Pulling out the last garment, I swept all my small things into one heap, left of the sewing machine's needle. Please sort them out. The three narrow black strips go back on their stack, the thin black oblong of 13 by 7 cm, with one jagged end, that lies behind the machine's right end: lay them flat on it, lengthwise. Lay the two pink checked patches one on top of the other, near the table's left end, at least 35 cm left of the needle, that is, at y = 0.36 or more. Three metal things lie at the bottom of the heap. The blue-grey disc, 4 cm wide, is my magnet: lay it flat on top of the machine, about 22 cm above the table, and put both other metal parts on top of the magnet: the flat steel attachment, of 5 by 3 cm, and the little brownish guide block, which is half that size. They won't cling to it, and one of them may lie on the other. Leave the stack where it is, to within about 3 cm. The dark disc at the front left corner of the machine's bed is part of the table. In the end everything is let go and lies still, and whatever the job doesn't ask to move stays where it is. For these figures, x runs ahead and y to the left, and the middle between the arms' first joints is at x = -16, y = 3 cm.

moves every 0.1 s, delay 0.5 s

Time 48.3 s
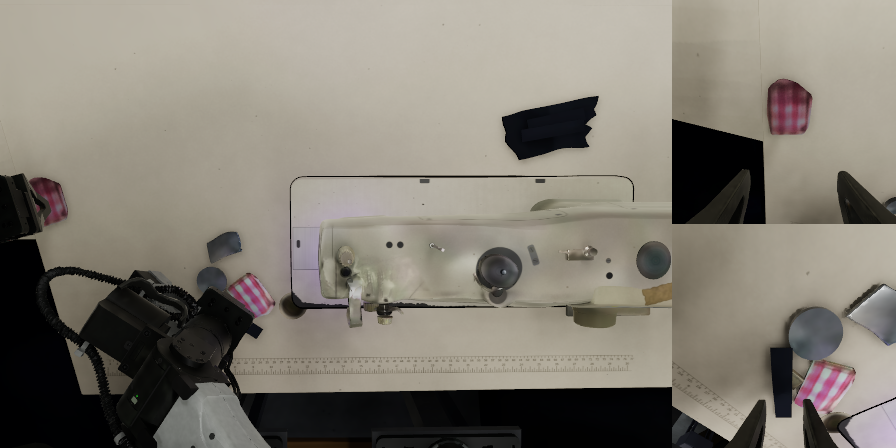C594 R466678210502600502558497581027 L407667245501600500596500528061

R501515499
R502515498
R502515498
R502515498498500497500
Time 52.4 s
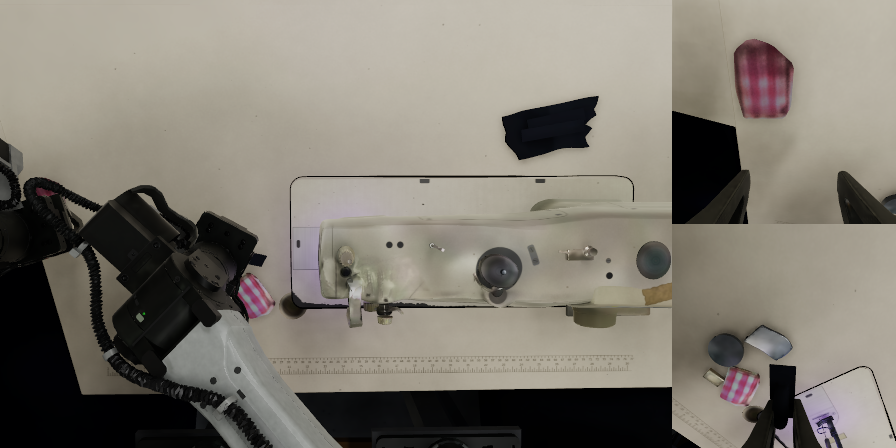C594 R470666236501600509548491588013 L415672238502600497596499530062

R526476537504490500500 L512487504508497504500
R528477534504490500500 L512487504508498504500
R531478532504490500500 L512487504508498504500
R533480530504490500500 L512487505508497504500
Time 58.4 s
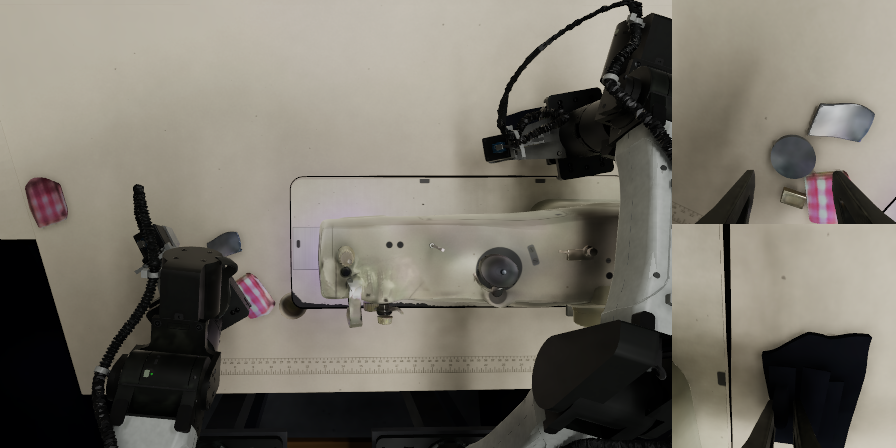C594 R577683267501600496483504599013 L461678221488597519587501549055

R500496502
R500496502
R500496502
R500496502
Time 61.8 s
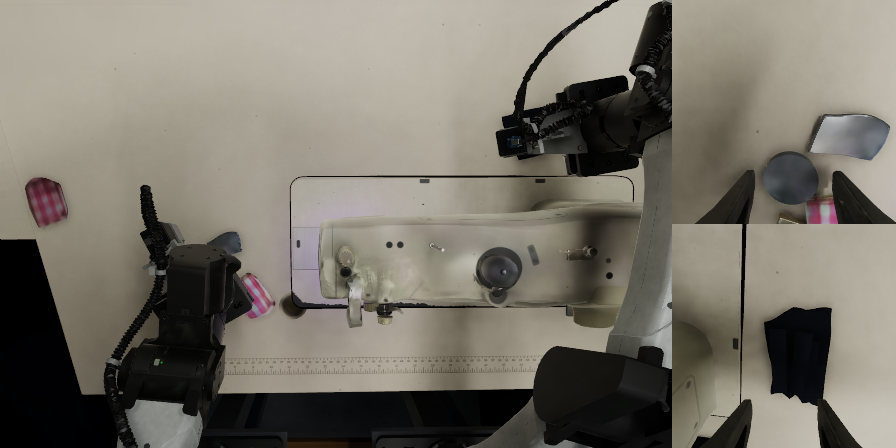C594 R577669269502600501483499599047 L461684221488597521587500549055

R499494502 L500501499499500500495
R500495502 L500501499499500500495
R500495503 L501501499499501500492
R500495503 L500501499499500500492
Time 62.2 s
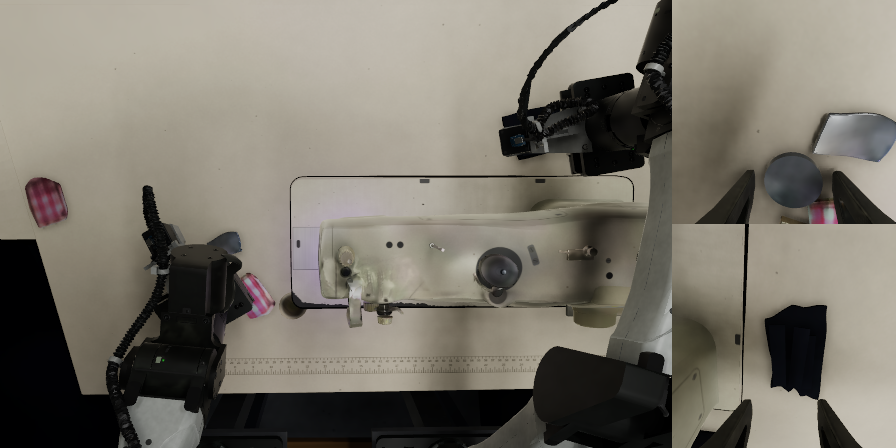C594 R577667269501600501483499599047 L461685221488597520587500549055

R500496502 L500501499499500500492
R500497501 L500501499499500500492
L501501499499500500492
L501501498499500500492
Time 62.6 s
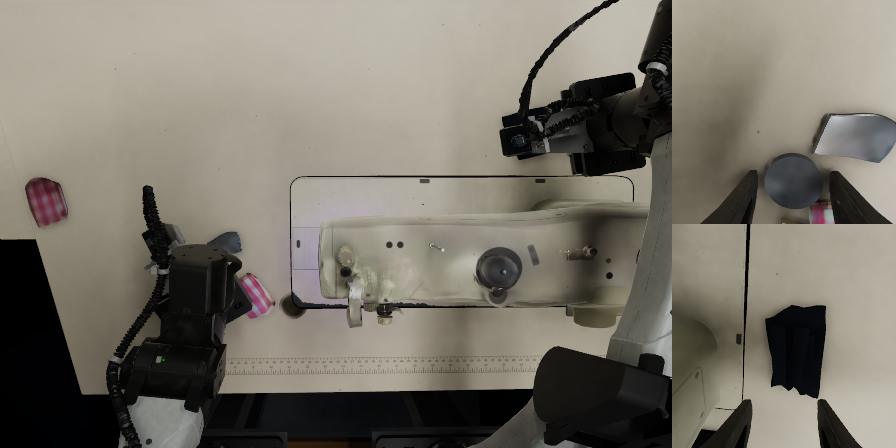C594 R577666269501600501483499599047 L461685221488597520587500549049

R500502500 L500501499499500500495
R500502500 L500501498499500500495
R500502500 L500501498499500500506
R500502500
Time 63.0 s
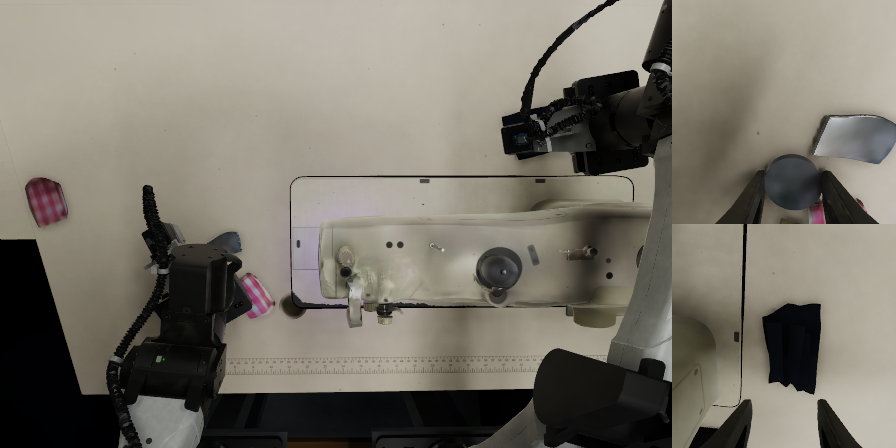C594 R577664269501600503483497599047 L461685221488597521587500549039

R500502500
R500502500
R500502500
R501506502501500500495 L500494500
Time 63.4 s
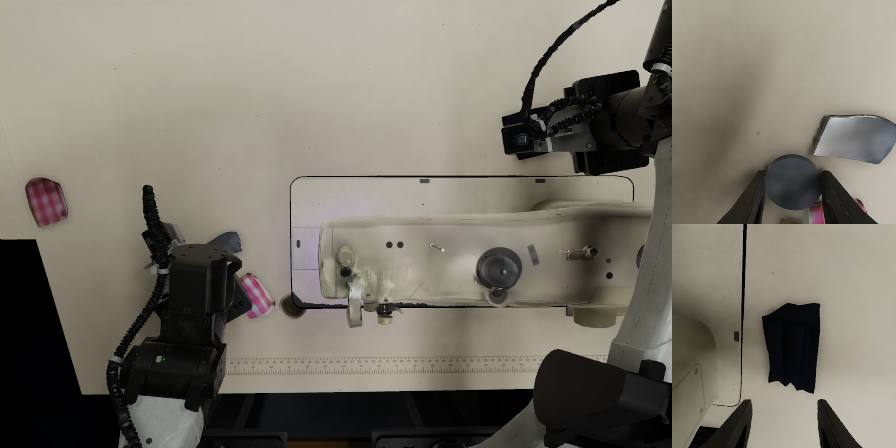C594 R576664269501600503483497599047 L461685221488597521587500549039

R501509504501500500495 L500488500
R502513506502500500492 L503473500500504499500
R503517509502500500492 L506459501501507499500
R503521510502500500492 L509446504503510499500
R503519509502500500492 L509450506505509499500
R503524509502500500492 L513451502504512498500
R503528509501500500492 L516452498502515498500
R504530511501500500492 L519446498503518498500
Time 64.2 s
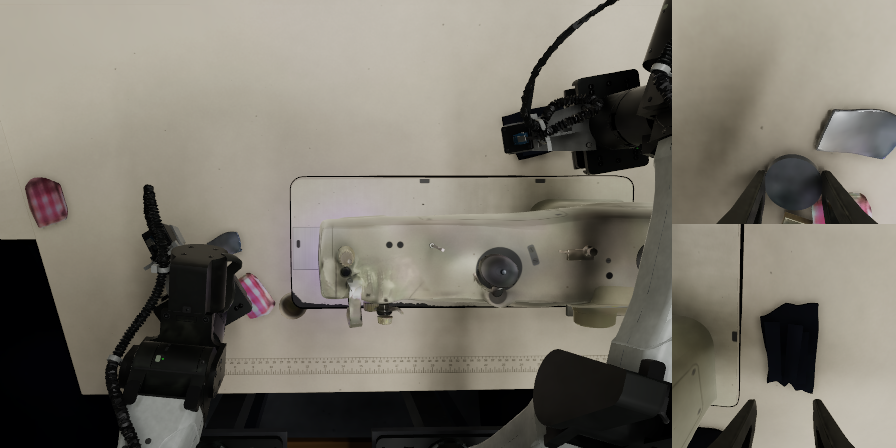C594 R577665270501600504483496599039 L461683220488598518588502548039

R504527510501500500492 L516451500505515498500
R504530509501500501492 L517452498505515498500
R503534508500500501492 L518452496504516499500
R504537508499500501493 L522445498505518498500
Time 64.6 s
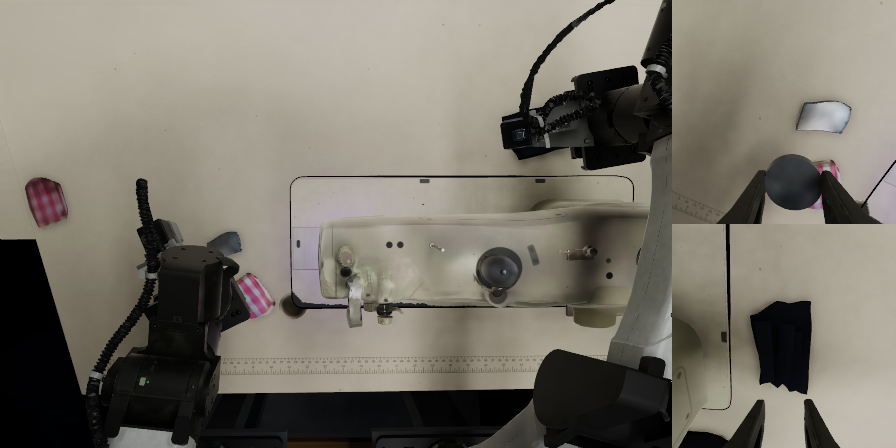C594 R577666272501600507483493598027 L462672222489597521591501541039

R504534507499500501494 L518451499506515498500
R504534506498500501495 L518452496506515498500
R504533505498500501495 L520452493506516498500
R503533505 L525446494507518498500
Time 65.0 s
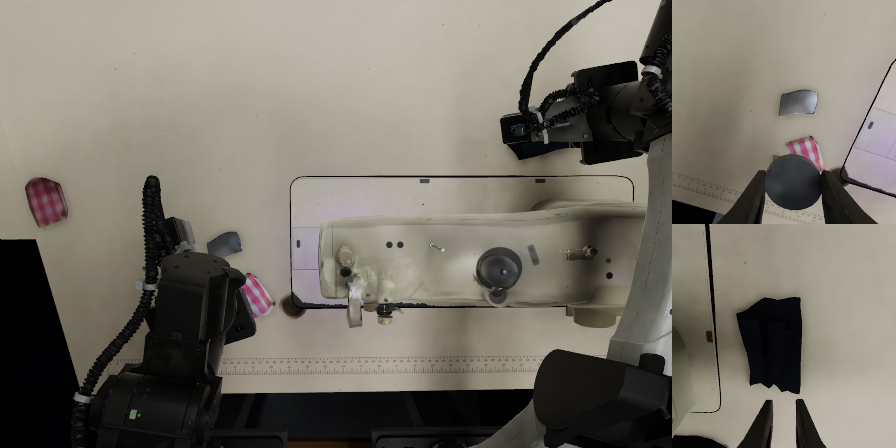C594 R577668274502599511483490598015 L467661222493597523596500528039

R503531505 L520453496507514498500
R503530504499500501500 L521454494507514498500
R504528504 L522455492506515499500
R504528504 L527450493507517499500
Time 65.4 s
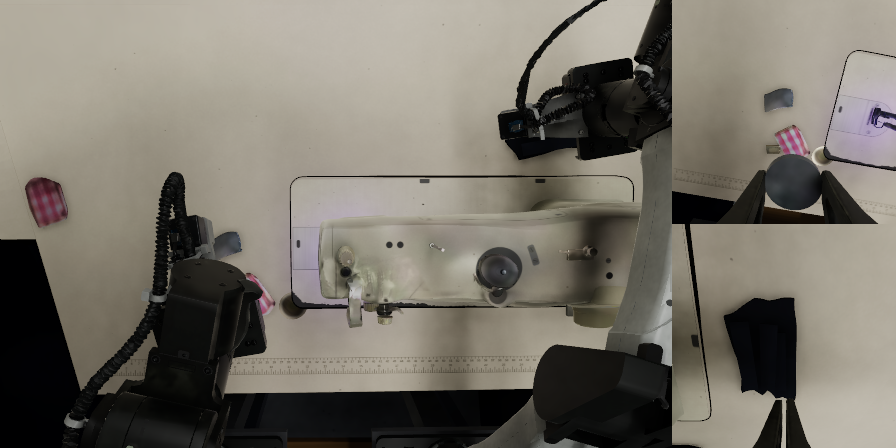C594 R578670276502599512483488598002 L472650223497597525599500514039

R504527503 L522459495506513499500
R503526502 L522464495504513501500
R503527501 L524466493503513502500
R503527500 L526464494504514502500
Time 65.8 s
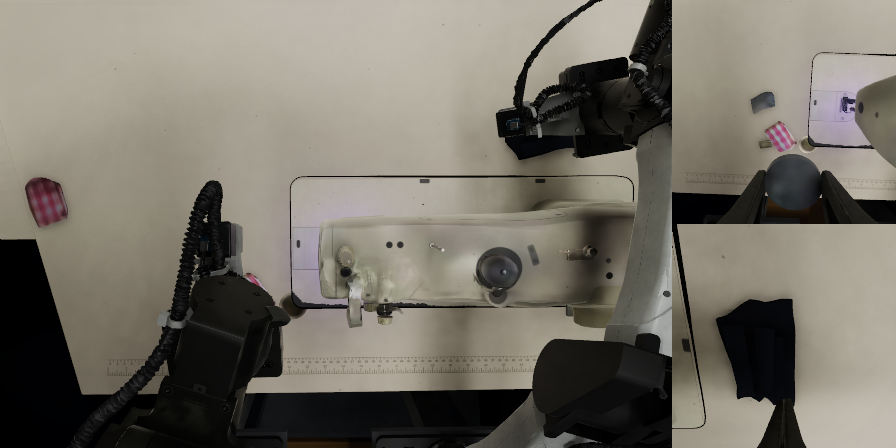C594 R578673277502599512483488598000 L479639223501596529600499500039

R503526500 L528463495506514502500
R503526500 L527465495506514503500
R502523499 L530467496505514505500
R502516498 L532469498505514505500
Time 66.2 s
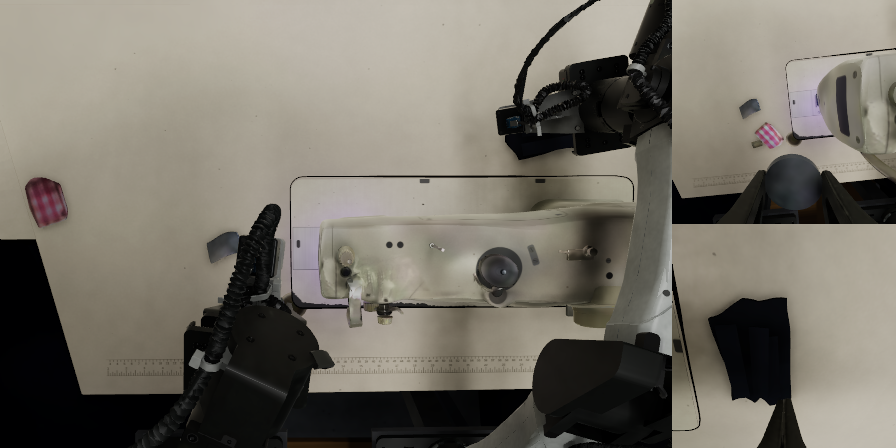C594 R578673278502599514483487598000 L487628223506595532599499485039

R501505500 L532475502503514505500
R501498501 L532481505502514505500
R500497501 L528491512500515504500
R500497500 L525499517498516502500
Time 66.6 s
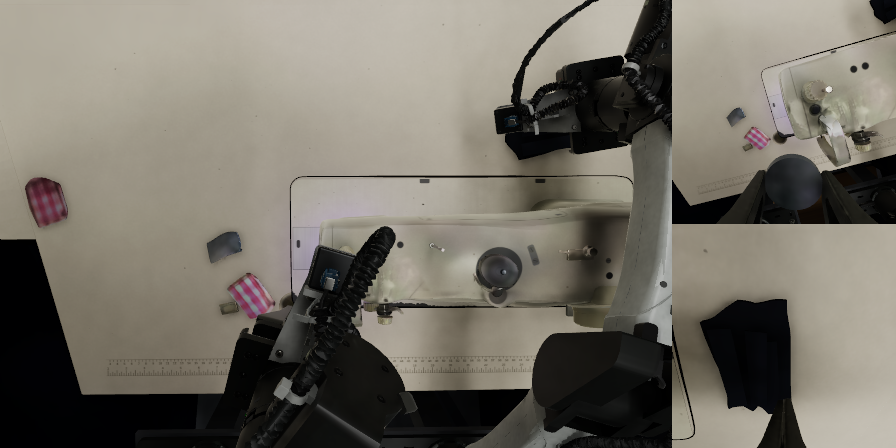C594 R578677278501599512483488598000 L499620222510594532595500469039

R500497500 L518506518498516500500
R500498500 L514509515498515498500
R500498500 L507503510499511496500
R500498500 L506502509501509495500
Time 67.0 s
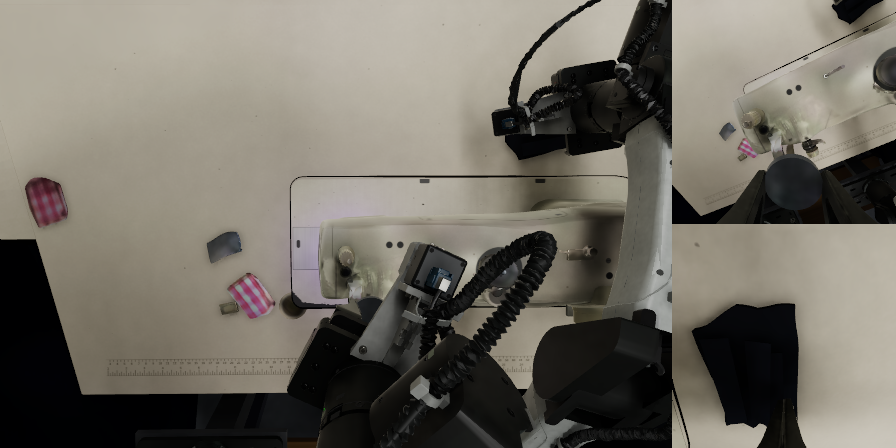C594 R579680277501599511483489598000 L512615224512595530589503455039

R500498500 L507505509502507494500
R500498500 L507505508502506495500
R500498500 L506503507502504495500
R500498500 L506499507503503494500
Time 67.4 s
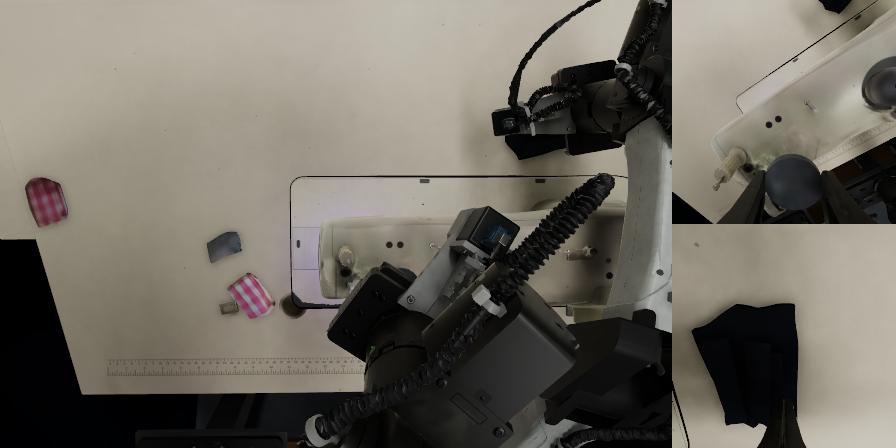C594 R579680277501599511483489598000 L518621229511597524582505443039

R500498500 L505500505503502495500
R500498500 L504499504502501496500
R500498500 L504497504502501496500
R500498500 L504497504501501496500
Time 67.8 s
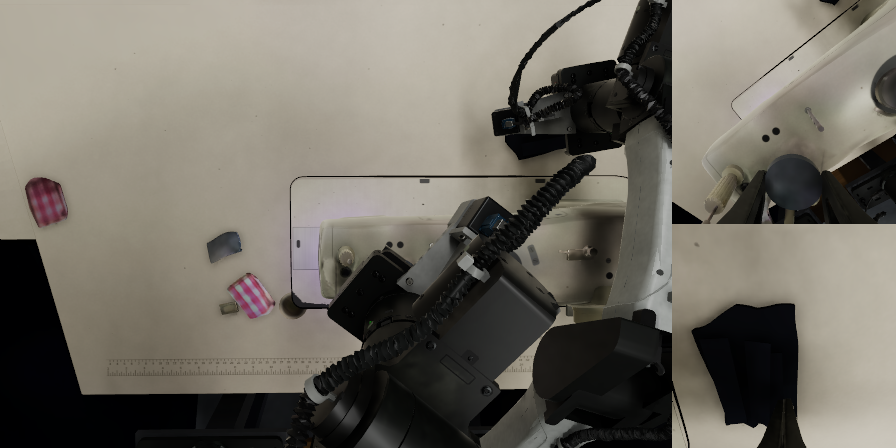C594 R579680277501599511483489598000 L518625230512597520579503439039

R500498500 L503498504501501497500
R500498500 L503499504500501498500
R500498500 L503499504
R500498500 L502498503
